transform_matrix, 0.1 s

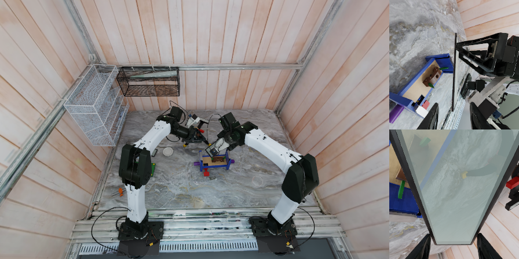R 381 -109 163, 46 9 -88, 68 61 41, 55. L 369 15 195, -12 -88 -46, -34 -40 85, 38. Camera -117 59 880, 63 -1 -78, -2 -100 0
right matrix: -0.576 0.677 0.457 0.381 0.787 0.610 0.089 -0.109 -0.219 0.411 -0.885 0.163; gripper: 0.055
left matrix: 0.934 -0.337 -0.122 0.369 -0.259 -0.401 -0.879 0.015 0.247 0.852 -0.462 0.195; gripper: 0.038

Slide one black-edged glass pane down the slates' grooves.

right matrix: -0.592 0.631 0.501 0.374 0.776 0.615 0.142 -0.088 -0.218 0.473 -0.854 0.182; gripper: 0.041
left matrix: 0.937 -0.319 -0.142 0.364 -0.264 -0.385 -0.884 0.013 0.227 0.866 -0.445 0.195; gripper: 0.037
